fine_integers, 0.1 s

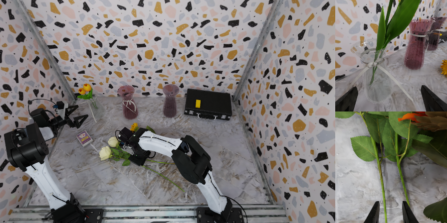R 252 59 54, 8 9 -99, 88 -48 3, 33. L 501 406 143, 73 -68 -9, -68 -73 0, 97. Camera -132 -60 888, 65 -2 -76, -1 -100 2
25234,5904,5364,-26639,-15877,-1832,3258,50131,40575,14275,18742,-7415,17086,9719

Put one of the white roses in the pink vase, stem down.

24054,6114,5582,-26234,-16364,-1313,3182,50136,40578,14273,18751,-7393,17063,9830
